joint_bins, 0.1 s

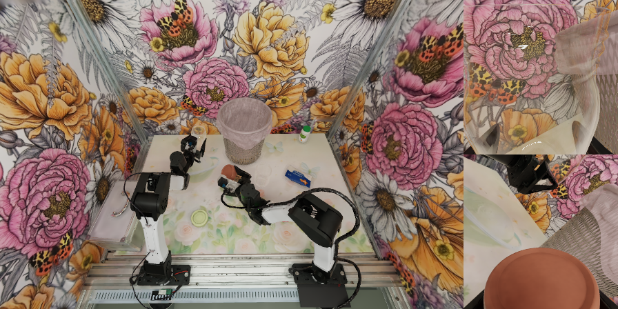R joints 51 110 49 52 23 -39, 374 39 147, 89 44 -14, 41 -61 68, 84. L joints -6 121 61 68 14 15, 554 199 205, 92 -35 16, -30 -91 -29, 71. Camera -109 30 909, 62 1 -78, -1 -100 -1

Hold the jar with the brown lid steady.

128 128 127 127 128 127 181 126 131 125 128 122 123 149
